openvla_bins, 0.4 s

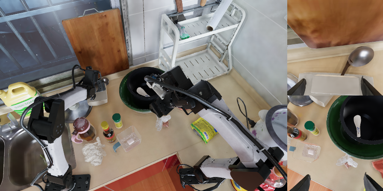R 61 31 692, -39 14 91, 70 -60 39, 78. L -294 -61 1017, -16 -18 97, 97 -20 13, 79. Camera 875, -1 -55 -83

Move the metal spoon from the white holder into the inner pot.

128 128 128 128 128 128 217 128 128 128 128 128 128 221
